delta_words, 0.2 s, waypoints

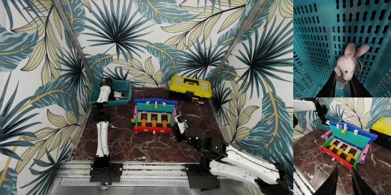R 183 658 309, -42 51 75, 87 0 49, 32. L -295 869 691, -2 96 28, 7 28 -96, 28. Camera 893, 2 78 63, 100 -2 0

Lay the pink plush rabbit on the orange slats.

R right 0 tipaway 0 open 1 L up 34 near 7 tipaway 1 close 6
